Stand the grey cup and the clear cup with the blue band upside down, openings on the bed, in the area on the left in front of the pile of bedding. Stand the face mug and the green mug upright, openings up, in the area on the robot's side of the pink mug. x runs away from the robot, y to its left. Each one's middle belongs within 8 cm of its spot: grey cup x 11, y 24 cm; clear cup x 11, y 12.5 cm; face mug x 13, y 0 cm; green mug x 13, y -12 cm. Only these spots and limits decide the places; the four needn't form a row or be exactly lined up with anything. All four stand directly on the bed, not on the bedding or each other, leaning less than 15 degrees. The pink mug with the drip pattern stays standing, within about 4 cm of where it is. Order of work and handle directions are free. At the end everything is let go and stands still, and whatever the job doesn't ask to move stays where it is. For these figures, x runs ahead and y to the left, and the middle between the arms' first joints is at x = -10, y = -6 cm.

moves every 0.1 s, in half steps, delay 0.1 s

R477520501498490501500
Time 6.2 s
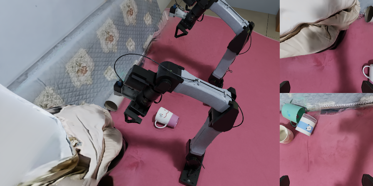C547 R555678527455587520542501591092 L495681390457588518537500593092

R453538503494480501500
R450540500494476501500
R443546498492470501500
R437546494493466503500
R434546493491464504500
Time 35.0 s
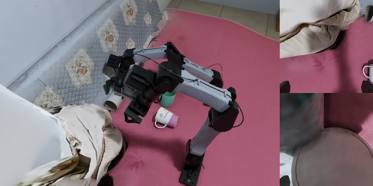C547 R468753478469576442592509462091 L495681390457588518537500593092

R506520482
R509520485503500492500
R512520486503500492500
R510520487503500492500
R512518486503498492500
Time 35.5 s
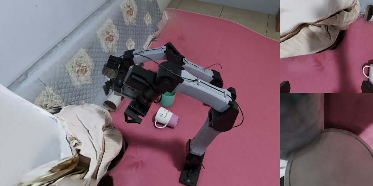C547 R467753477469575442592509462091 L495681390457588518538500593092

R511518489504498494500
R509516490
R507508495
R506506499
R505506502
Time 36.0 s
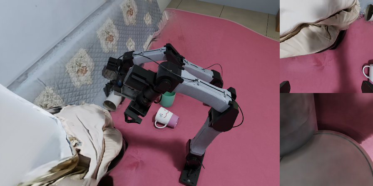C547 R468755475471577443592508463091 L495681390457588518538500593092

R503502501
hold
hold
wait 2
R500498500498500501460
R500496500498500501460
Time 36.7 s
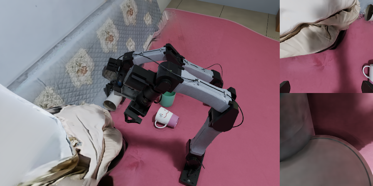C547 R468756475471577443593507463083 L495681390457588518538500593092

R500498500500500500460
R500496500500500500460
R500498500500500500460
R500484500
R500474500
R496444502
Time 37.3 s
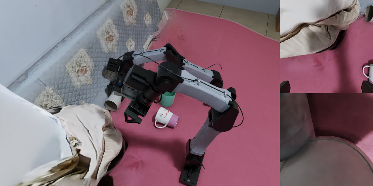C547 R469756475472577443593506463076 L495681390457588518538500593092

R492418501
R479430502501500513490
R479460502500500511490
R489490500
R489492500
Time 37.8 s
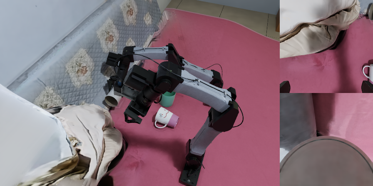C547 R470746475473578443593505463076 L495681390457588518538500593092

R490492502
R490492502501500506490
R492494501
R496496500
R497496499
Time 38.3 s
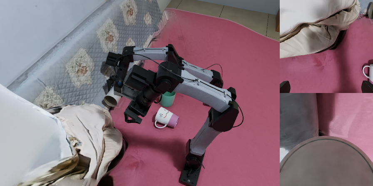C547 R469746475472578443593506463076 L495681390457588518538500593092

R498496501
hold
hold
hold
hold
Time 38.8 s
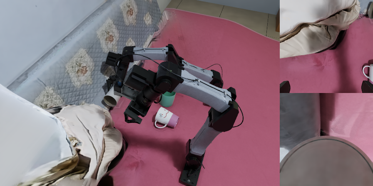C547 R468746475471577443593507463076 L495681390457588518538500593092

R502496499
R500492500
R498490501
R498490501
R500476500509490511490
R502462499518480521490
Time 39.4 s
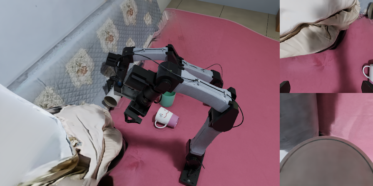C547 R469747475472578443593506463076 L495681390457588518538500593092

R507452495525472528490
R511442491529466533490
R513442484533464536490
R516450482533462536490
R523462482534462533490
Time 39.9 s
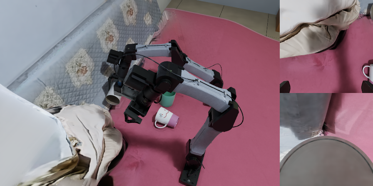C547 R470740474468580449595525480076 L495681390457588518538500593092

R527468482534462533490
R530472478534462533490
R531472476534462533490
R533472471534462533490
R532476469534464533490
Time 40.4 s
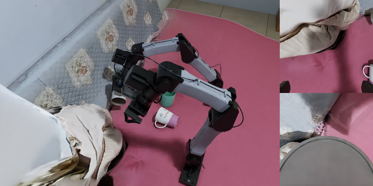C547 R476736469462581456589545507076 L495681390457588518538500593092

R535478465533464532490
R535482465533464532490
R536484463533464532490
R535486461533464532490
R536486456533464532490
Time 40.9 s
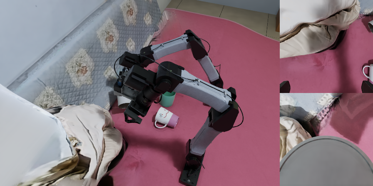C547 R483733460456580460574558535076 L495681390457588518538500593092

R537488454534464533490
R535488450534464533490
R536490447533464532490
R534492446535464531490
R535494444535464531490
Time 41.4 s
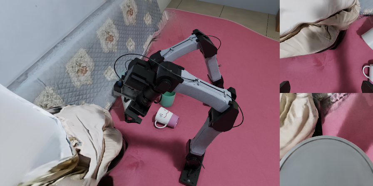C547 R491732448449577461550563560076 L495681390457588518538500593092

R531494441534466533490
R532494438534466533490
R531496435534468533490
R528496434536468533490
R526498433535468531490
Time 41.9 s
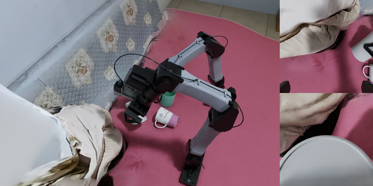C547 R498732433443573461520558579076 L495681390457588518538500593092

R523498431535468531490
R514496457526478526490
R512502456527480523490
R513508449528480525490
R508506453525482522490
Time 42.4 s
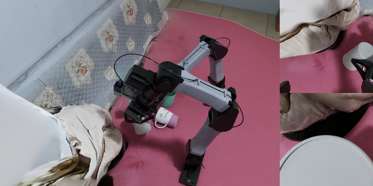C547 R503731419439569460495547588076 L495681390457588518538500593092

R509516444527480521490
R504524439531480522490
R501526445528482519490
R496518434527480521490
R488506427524480527490
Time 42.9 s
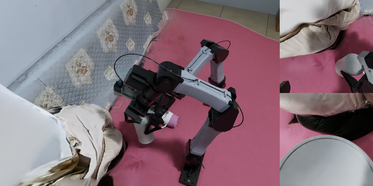C547 R507733407438567459476533591076 L495681390457588518538500593092

R485500435522482525490
R491510428526480526490
R487514429526480526490
R485514435524484525490
R485522445523484523490
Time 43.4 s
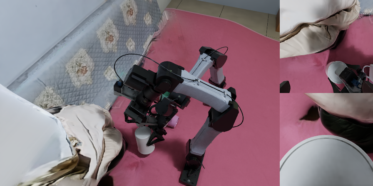C547 R508735393435563458459518589076 L495681390457588518538500593092

R484524457523486523490
R484526463522486521490
R486522473518490516490
R487520480512494512490
R486520487506498508490
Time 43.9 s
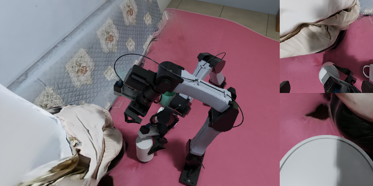C547 R508739387434562458449504586076 L495681390457588518538500593092

R486522488505500507490
R490528491506502504490
R491528493505502502490
R492528492
R492530492
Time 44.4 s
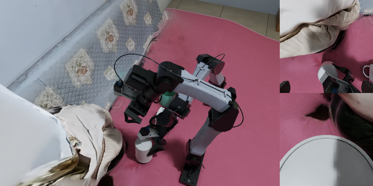C547 R507740386433560457449503586076 L495681390457588518538500593092

R493532494
R496534495505500502490
R497532497507500501490
R497530499507500501490
R500532500508502499490
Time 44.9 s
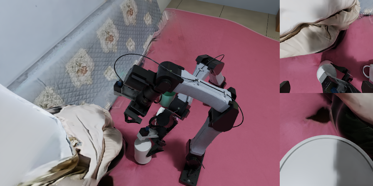C547 R506740385432559456448503586076 L495681390457588518538500593092

R500532500508502499490
R500532500508502499490
R500526500506500499490
R499512498
R497506499
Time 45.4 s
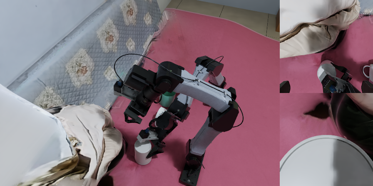C547 R506744385432560458449502586076 L495681390457588518538500593092

R497506499
R497506499
R497506499
R498504501
R500504500
R500504500
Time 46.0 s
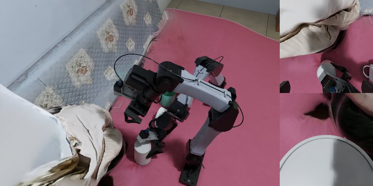C547 R506744385431560458449501586076 L495681390457588518538500593092

R500504500
R501504502
R503504501
R503504501
R503504501502500499517
R503504501502500499517
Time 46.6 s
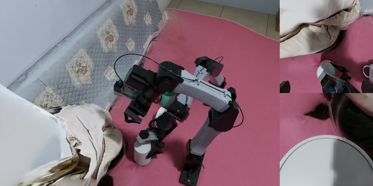C547 R506744385431559458449501586076 L495681390457588518538500593092

R503504501502500499514
R499490498
R499482498
R499482498
R513478505
R526474515
R550468531
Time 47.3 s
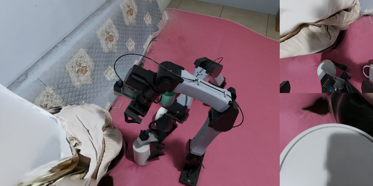C547 R507747386433562460448499586091 L495681390457588518538500593092

R562452539493502503500
R548440556490504502500
R531440572489508500500
R518448584490510498500
R508464564492510497500
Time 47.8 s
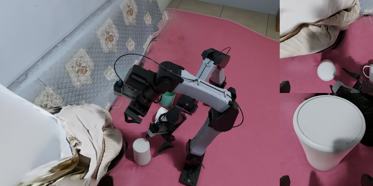C547 R518742395433563460448498585091 L495681390457588518538500593092

R501470569492514491500
R503476579491518484500
R503474594490524481500
R498470572488520488500
R499470570486522487500
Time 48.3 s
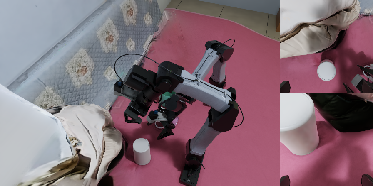C547 R518738409434567467457502590091 L495681390457588518538500593092

R503478577488524481500
R503480592486528478500
R499476594485530480500
R501476593484532478500
R503480588485530480500
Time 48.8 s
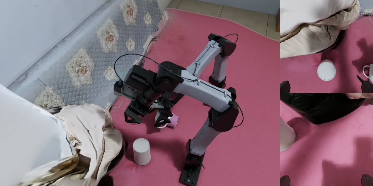C547 R518735426438575476473508596091 L495681390457588518538500593092

R499478585485530480500
R497474584483530481500
R494470579482530484500
R487460575482532488500
R484454574483532490500
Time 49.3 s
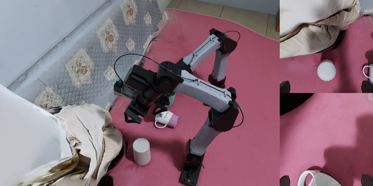C547 R519736445449585487494511599091 L495681390457588518538500593092

R483454572483530492500
R484456574483532492500
R485458576483532492500
R481460573483532492500
R482464575485532491500
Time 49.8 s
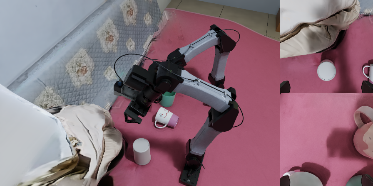C547 R518733462458590494517514598091 L495681390457588518538500593092

R483472577487532490500
R483482577489532489500
R484492579490532487500
R484496581489532485500
R484496581490532487500
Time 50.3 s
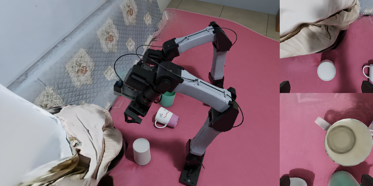C547 R517730479466594499537514592091 L495681390457588518538500593092

R484496581492532486500
R485498582492532486500
R483500583493532488500
R484504585494534487500
R484506581496534486500
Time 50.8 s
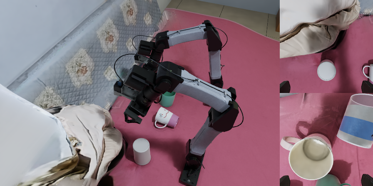C547 R515730496479598504556509582091 L495681390457588518538500593092

R486508574497532488500
R488506559499526492500
R492508551499522494500
R491510545502522495500
R494512542501520493500
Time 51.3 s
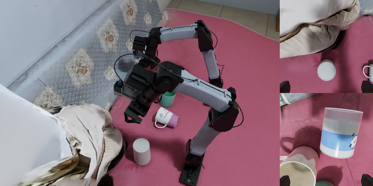C547 R513732507488599505568505573091 L495681390457588518538500593092

R497512538501520493500
R495510535500518496500
R496508532501516497500
R496508530501516497500
R497508529500516496500
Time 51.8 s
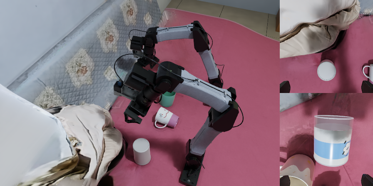C547 R512734512492599507574501568091 L495681390457588518538500593092

R497508529500516496500
R498506527501514497500
R500504520502510499500
R500502515502508499500
R499500513500508500500
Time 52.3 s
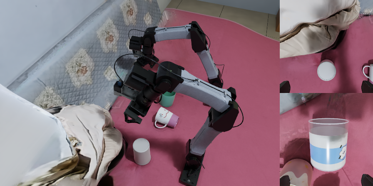C547 R512735514495600507576499565091 L495681390457588518538500593092

R499500513500508500500
R499500513500508500500
R500502511500506500500
R501502506
hold
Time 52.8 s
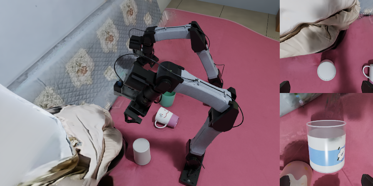C547 R512735516495600508578499563091 L495681390457588518538500593092

hold
hold
R499530503
R499560503500496500500
R505572502
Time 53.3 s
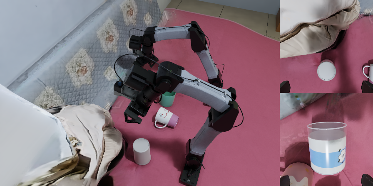C547 R510736517493599508578501562091 L495681390457588518538500593092

R519584498498496490500
R516578497499496492500
R516566497497496493500
R517560499497494493500
R514552498498494494500
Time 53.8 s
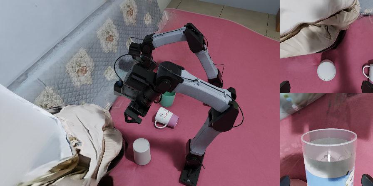C547 R510749517493599508579500562091 L495681390457588518538500593092

R515548496498494494500
R517544493497494493500
R515540494498494494500
R515538494498494494500
R517536495498494494500
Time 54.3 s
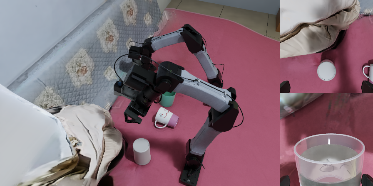C547 R509754518493599508578500562091 L495681390457588518538500593092

R517536495498494494500
R515534496498496494500
R517532493498496494500
R517528493498494494500
R517522493498496494500
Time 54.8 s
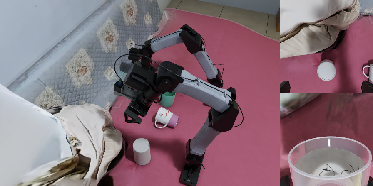C547 R509757518493599508578500562091 L495681390457588518538500593092

R517520493498496494500
R517520493498496494500
R515520494498494494500
R513514494498496496500
R507508495
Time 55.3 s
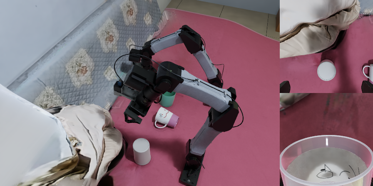C547 R511759518495600508578499563091 L495681390457588518538500593092

R503504497
hold
hold
R499498498500500500460
R499498498500500500460
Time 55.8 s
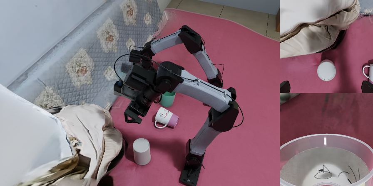C547 R511760518495600508577499563087 L495681390457588518538500593092

R499498498500500500460
R499498498500500500460
R499498498500500500460
R500484500500498500490
R500468500499496498490
R507452517496484495490
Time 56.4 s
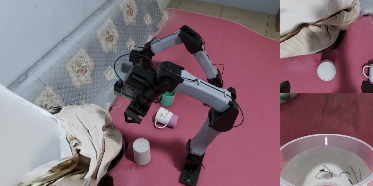C547 R512760518496600507577498564083 L495681390457588518538500593092

R506436534494474496490
R504434561494464501490
R511440576494458501490
R509454557494464502490
R515466555495462504490
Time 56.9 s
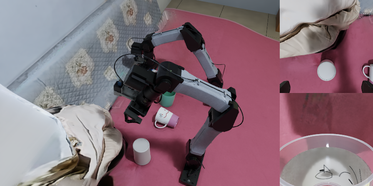C547 R518753526504600502567496574083 L495681390457588518538500593092

R524472555494460502490
R519472544496466502490
R519474544498470505490
R517476540499472507490
R512476528501476506490
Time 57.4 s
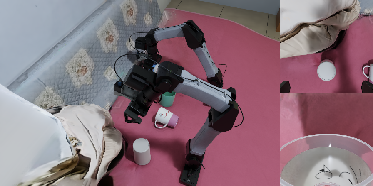C547 R525752535507600499551498586083 L495681390457588518538500593092

R517478523500480504490
R519482518500480504490
R514486513501486506490
R507488512501490508490
R501486506503494507490
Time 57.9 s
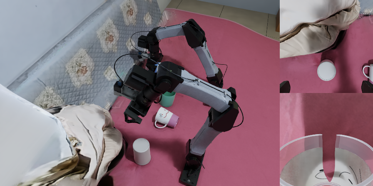C547 R528753539507600497541500591083 L495681390457588518538500593092

R501490506502496506490
R501490506
R501490506
R501490506502500506514
R501490506502500504510
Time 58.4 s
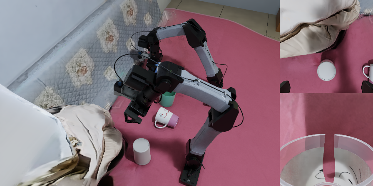C547 R528753539506600497539500592083 L495681390457588518538500593092

R501490506502500504509
R499488503
R498488501
R497488499
R497488499506500515500
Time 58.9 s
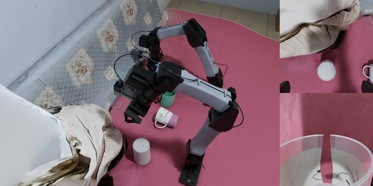C547 R529753540505600497539500592091 L495681390457588518538500593092

R501492497512500528500
R505494496514500533500
R511494495512500534500
R510498493512500532500
R511502491510500533500
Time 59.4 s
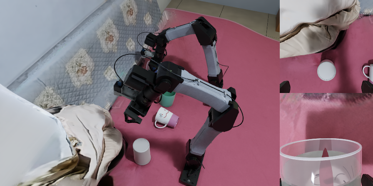C547 R528752541482598510539498592091 L495681390457588518538500593092

R511504489510500533500
R511504489510500533500
R511504489509498531500
R509504490509498531500
R509504490508498529500
